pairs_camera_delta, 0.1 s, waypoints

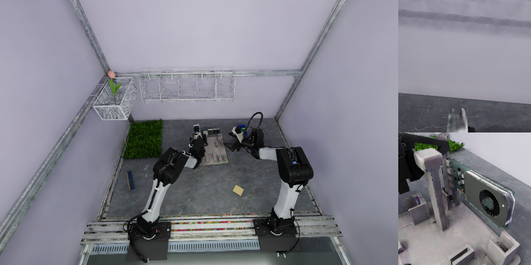R 182 42 969, -83 -21 51, 50 -67 55, 88. L -11 -18 993, -7 -79 61, 99 -11 -2, 1. Camera 889, 0 -63 -77

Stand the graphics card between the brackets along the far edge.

R: position x=+0 y=+0 z=-1 rotation rx=+0.2 ry=+0.0 rz=+0.0 grip=+1 | L: position x=+0 y=+3 z=+3 rotation rx=-0.3 ry=-0.2 rz=+0.1 grip=-1
